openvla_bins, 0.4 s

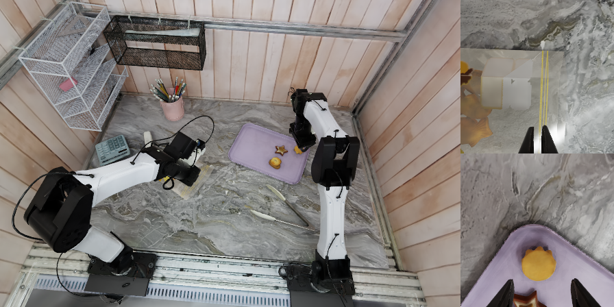R 286 -37 977, 18 53 83, 23 80 -56, 53. L -137 73 867, 20 21 96, 84 46 -28, 7. Camera 842, 2 -56 -83

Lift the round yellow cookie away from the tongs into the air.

128 139 143 128 128 128 132 126 142 149 129 128 129 17
